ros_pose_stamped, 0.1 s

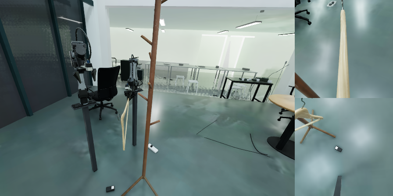R 281 -358 1178, 46 -1 -89, 0 -100 1, 93. L 305 -30 954, 61 -69 -38, -78 -60 -15, 12. Camera 1148 -680 1417, -63 67 -38, 71 70 5
right_pose: {position: {x: 0.2805, y: -0.3577, z: 1.1782}, orientation: {x: 0.972, y: 0.000, z: 0.236, w: 0.004}}
right_gripper: {position: 0.0932}
left_pose: {position: {x: 0.3046, y: -0.0300, z: 0.9545}, orientation: {x: 0.727, y: -0.403, z: 0.523, w: 0.187}}
left_gripper: {position: 0.0120}

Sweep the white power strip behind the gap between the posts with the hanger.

right_pose: {position: {x: 0.2804, y: -0.3577, z: 1.1782}, orientation: {x: 0.972, y: 0.000, z: 0.236, w: 0.004}}
left_pose: {position: {x: 0.2954, y: -0.0051, z: 0.9012}, orientation: {x: 0.757, y: -0.426, z: 0.463, w: 0.175}}
left_gripper: {position: 0.0000}
